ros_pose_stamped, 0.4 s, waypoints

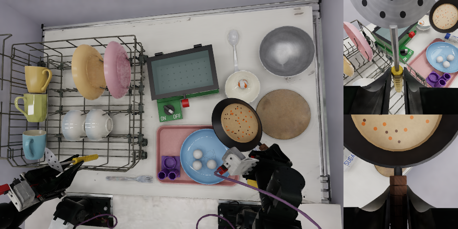R 241 -355 198, 68 4 -73, 69 -37 63, 19. L 215 157 331, 70 -70 -13, -71 -71 -1, 16. Camera 288 -206 876, 8 19 -98, 0 -98 -19
right_pose: {position: {x: 0.2411, y: -0.3547, z: 0.1978}, orientation: {x: 0.764, y: 0.529, z: 0.316, w: 0.190}}
right_gripper: {position: 0.0191}
left_pose: {position: {x: 0.2146, y: 0.1574, z: 0.3314}, orientation: {x: 0.694, y: -0.289, z: 0.610, w: 0.250}}
left_gripper: {position: 0.0160}

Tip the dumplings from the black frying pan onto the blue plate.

right_pose: {position: {x: 0.2454, y: -0.3798, z: 0.1789}, orientation: {x: 0.847, y: 0.395, z: 0.337, w: 0.115}}
right_gripper: {position: 0.0000}
left_pose: {position: {x: 0.2146, y: 0.1574, z: 0.3316}, orientation: {x: 0.694, y: -0.289, z: 0.611, w: 0.250}}
left_gripper: {position: 0.0000}
